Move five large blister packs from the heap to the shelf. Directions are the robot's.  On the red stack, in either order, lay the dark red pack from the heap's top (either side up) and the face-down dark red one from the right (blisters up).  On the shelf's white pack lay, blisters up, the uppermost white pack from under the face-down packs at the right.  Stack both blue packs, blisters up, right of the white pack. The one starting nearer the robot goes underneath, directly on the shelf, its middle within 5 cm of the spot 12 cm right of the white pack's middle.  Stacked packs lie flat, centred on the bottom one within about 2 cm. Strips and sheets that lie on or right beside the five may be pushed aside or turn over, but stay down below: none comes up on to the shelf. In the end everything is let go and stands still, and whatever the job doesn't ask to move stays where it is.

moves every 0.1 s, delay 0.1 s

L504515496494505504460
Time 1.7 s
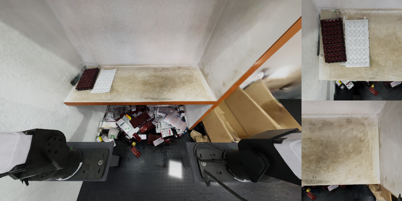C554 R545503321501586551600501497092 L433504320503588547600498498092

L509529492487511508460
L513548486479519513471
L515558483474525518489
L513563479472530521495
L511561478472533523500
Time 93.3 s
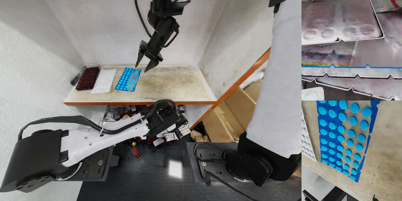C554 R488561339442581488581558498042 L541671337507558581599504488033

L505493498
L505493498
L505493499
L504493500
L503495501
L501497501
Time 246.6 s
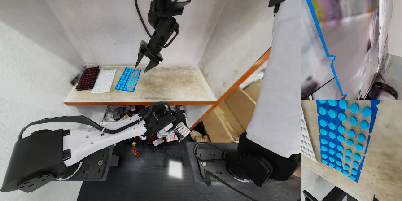C554 R488561339442581488581558498043 L552669339534550580524414544013

L507474492509502495500
L508474492508502495507
L510475493507502496500
L511475496506502496507
L514476499505502496500
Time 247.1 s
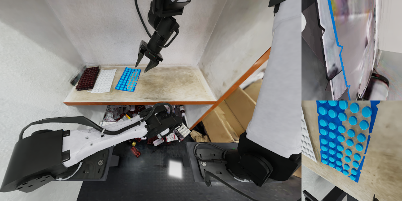C554 R488561339442581488581558498043 L549667335537542583521409536009

L500500500500500500507
L500500500
L501498500500500499507
L501498500
L501498500500500499507
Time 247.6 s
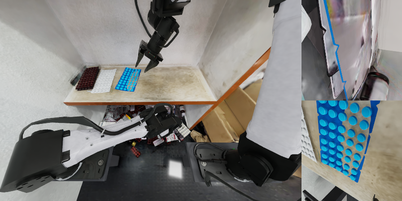C554 R488561339442581488581558498043 L548667334537541583522409535005

L501498500
L501498500500500499507
L501498500
L501499500500500499507
hold
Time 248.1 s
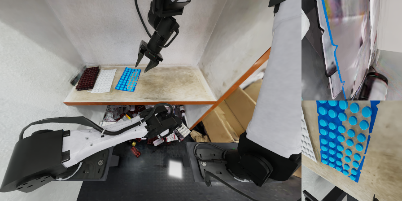C554 R488561339442581488581558498043 L548667334537540584522409535002

L501500499500501499507
hold
L500501499499501500507
hold
L501499496498500500500
L502497494497500501500
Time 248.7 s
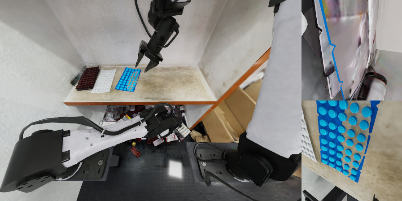C554 R488561339442581488581558498043 L548667334537540584521408534000

L502495493496499502500
L505492492496499502500
L509490494
L510489498
L510488500
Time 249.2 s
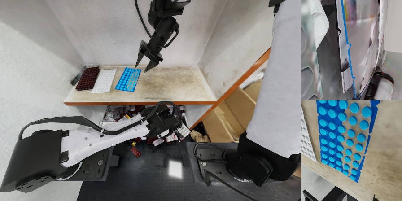C554 R488561339442581488581558498043 L546668332534545582523411539000

L510488501
L511488501
L511488502
L510488502
L509488504502500497500
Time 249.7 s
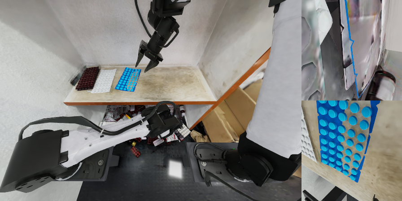C554 R488561339442581488581558498043 L546668331534547582525412540000

L508488505502499497500
L506490505
L504493504
L502496502
hold
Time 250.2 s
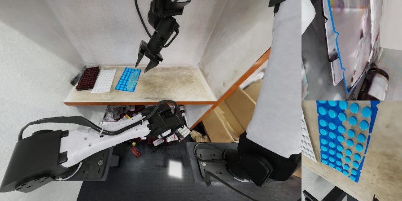C554 R488561339442581488581558498043 L548666332535545582523411539000

hold
hold
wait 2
L503500499499499500528
L505500498498497501528
L508501499498496501514
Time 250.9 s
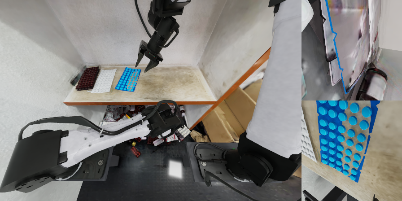C554 R488561339442581488581558498043 L548666331534545582523411540020

L512499501499496499500
L512498503501497497500
L506504502501498498500
L498510499
L491516496499499503500
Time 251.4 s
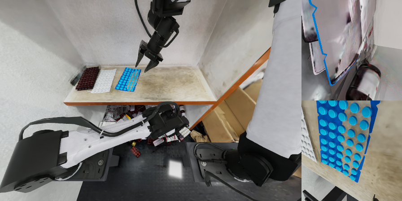C554 R488561339442581488581558498043 L555662333532544584518410540027

L485522493498499505500
L485522492498500505500
L486522492498500504500
L485522492498500504500
L487519493498500504500
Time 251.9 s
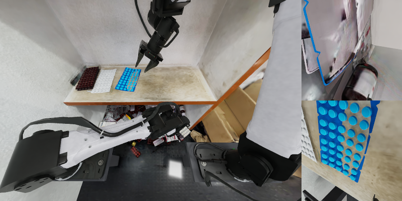C554 R488561339442581488581558498043 L554663333532544584518410540027

L491512496498500503500
L498503499
L502498501
L502498501
L502498501
L502498501
L502498501
L502498501
L502498501
L502498501
L502498501
L502498502
L502499503
L501500503500499499500
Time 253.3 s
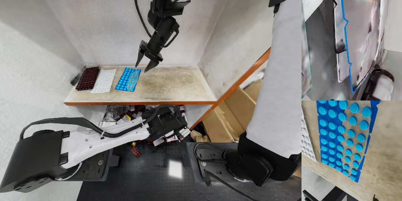C554 R488561339442581488581558498043 L551668332530546583521412542027

L500501504
L497504503499498500500
L495506503
L494507502
L493507501
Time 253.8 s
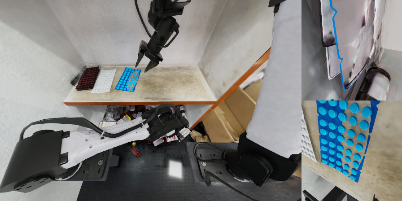C554 R488561339442581488581558498043 L553666333530546583520411542027

L492509501
L491510502
L491510504
L490511504499498502500
L489513505
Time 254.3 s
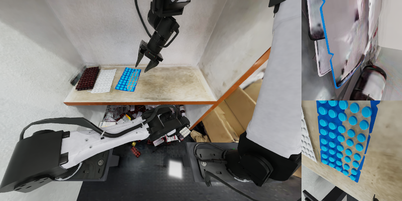C554 R488561339442581488581558498043 L555665333530545584519411542027

L488512506
L487512507
L487511508
L488511507
L489511507
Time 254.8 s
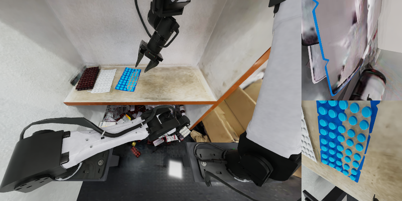C554 R488561339442581488581558498043 L555666336529545584518411542027

L490512504
L489512502
L488513501498500503500
L488513500498500503500
L488512501
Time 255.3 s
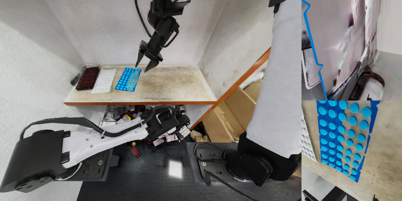C554 R488561339442581488581558498043 L556666337529546584517411542027

L488511501
L490510500
L492508500
L495505499
L498501500
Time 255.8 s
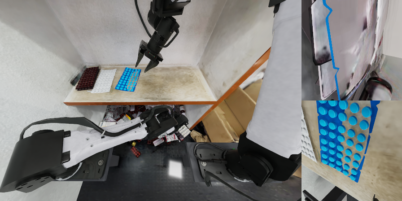C554 R488561339442581488581558498043 L553668337528547584519412543027

L498501500
L498501500
L498501500
hold
L498501500
hold
L500501498
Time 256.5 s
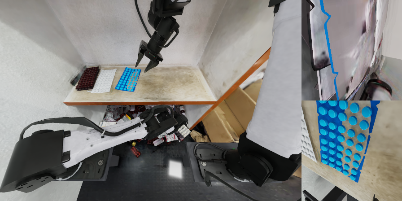C554 R488561339442581488581558498043 L553668337528547584519412543027

L500501498
L500501498
L500501497
L499501496
L499500496
L500500495
L500500495
L500499496
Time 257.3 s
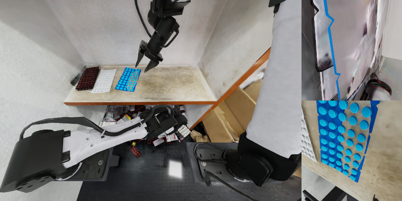C554 R488561339442581488581558498043 L552668337528547584518412543027

L500499496
L501499496
L501499497
L500500498
L499500498
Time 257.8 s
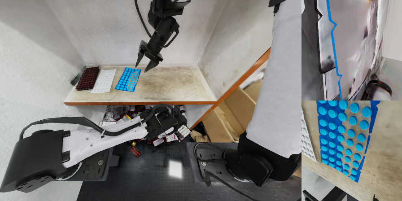C554 R488561339442581488581558498043 L551668337528547584519412543027

L499500499
L498500499
L498500500
hold
hold
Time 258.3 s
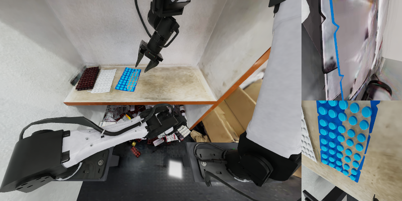C554 R488561339442581488581558498043 L551668337528547584519412543027

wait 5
L502500501
L502499502
L503499503
L504499503
L504499504
L504499504
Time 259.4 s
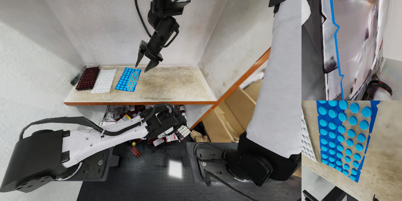C554 R488561339442581488581558498043 L550668336528547584519412543027

L504499504
L503499504
L503499504
L502499503
L500500502
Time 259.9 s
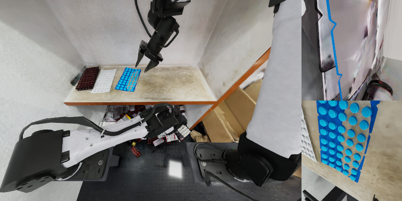C554 R488561339442581488581558498043 L551668337528548583520412544027

hold
hold
hold
hold
hold
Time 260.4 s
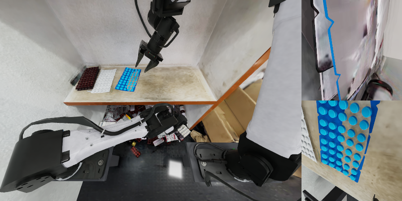C554 R488561339442581488581558498043 L552668337528548583520412544027

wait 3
L498500501
L497500501
L497500501
L496500501
L496501500
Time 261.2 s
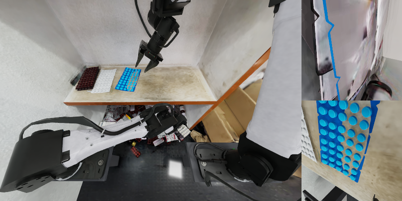C554 R488561339442581488581558498043 L551668337528547583519412544027

L496500500
L497500499
L497501499
L498500500
L498500500
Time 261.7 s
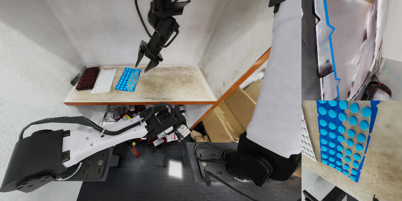C554 R488561339442581488581558498043 L551668338529547584519412543027

L498500500
hold
hold
hold
hold
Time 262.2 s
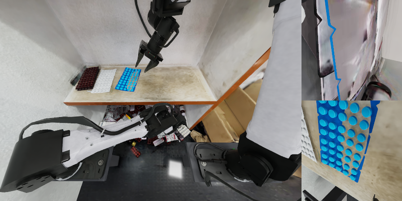C554 R488561339442581488581558498043 L550668337529547584519412543027

hold
L500499501500500500495
L500499501500500500495
L501498501500500499495
L502498501500500499495
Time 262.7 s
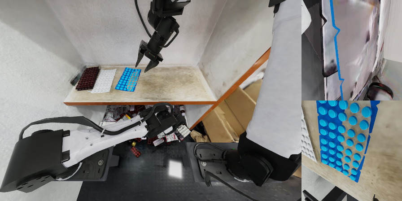C554 R488561339442581488581558498043 L550669337528547583519412543022

L503498501500500499495
L503498501500500499495
L504497501501500499495
L504497501501500499495
L504497501501500499495
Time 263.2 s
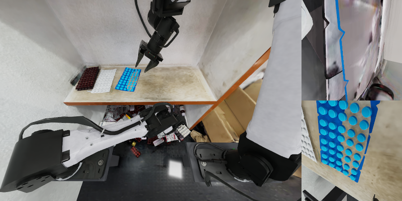C554 R488561339442581488581558498043 L549669337528548583520412544013

L504497501501500499495
L503497501
L503497501
L503498500
L503498500
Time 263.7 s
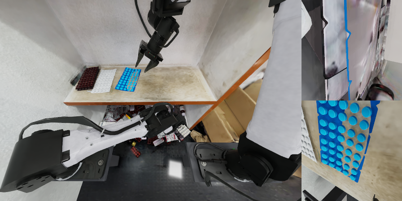C554 R488561339442581488581558498043 L549669337528548583520412544010

L502498500
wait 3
L503498497
L506496495499500500500
L508495493
L509494491
L513493489500501499500
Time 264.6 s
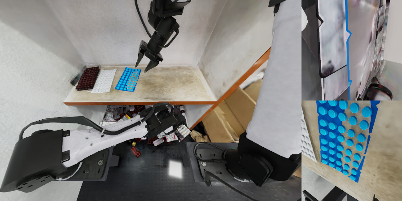C554 R488561339442581488581558498043 L550668337527547584519412543010

L516493487
L517494487499503500500
L518493488499504499500
L517493489499504499500
L517494489499504499500
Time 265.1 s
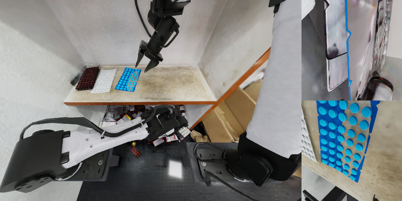C554 R488561339442581488581558498043 L551668335526547584520412542009

L518495488499504500500
L519494488499505499500
L516495490498504499500
L513497492498504499500
L512497493498503499500
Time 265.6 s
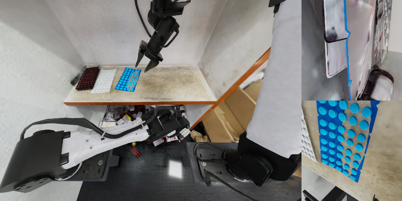C554 R488561339442581488581558498043 L553668333527546584522412542009

L512496493498503499500
L512497493498503499500
L511497493498504499500
L511496494499503498500
L509497496499503499500
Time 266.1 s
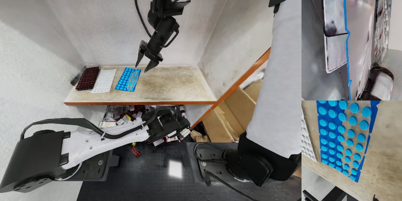C554 R488561339442581488581558498043 L554667332528547584522412542009

L506498498
L503498500
L502499500
hold
hold
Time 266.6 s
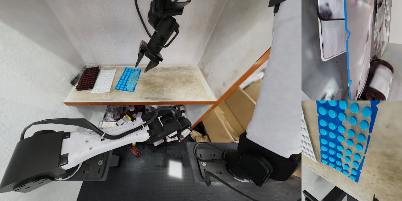C554 R488561339442581488581558498043 L556667331530547583522412542009

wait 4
L498499500501500500495
L497498499503500499495
L497497499504501498495
L496497499505500498507
L495499499504500499500
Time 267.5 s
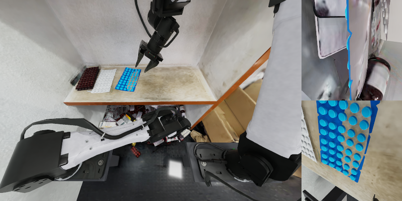C554 R488561339442581488581558498043 L557666331533545583520411540008

L494502499503499501500
L492504499502498502500
L492504500
L492504500
L492504501
L492504501
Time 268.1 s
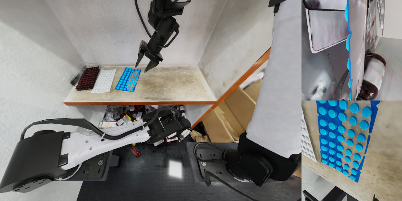C554 R488561339442581488581558498043 L558665330534543584520410538008

L492504501
L494505500
L495505499
L497504499
L498503499
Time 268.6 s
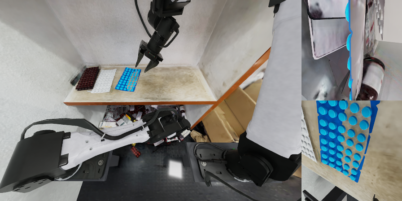C554 R488561339442581488581558498043 L556665331532542585520409537007

L498503499
L499503499
L499503499
L499503499
L499503499
L499502499
L499502499
L499502499
L499502499
L499502499
L499502499
L499502499
L498501498501501500500
L498499498502501499500
L497498497503501499500
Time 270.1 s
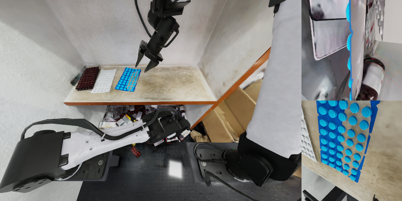C554 R488561339442581488581558498043 L556665331532541585519409536007

L497497497504500499500
L498497498503500500500
L499497499
L500496500
L500496500
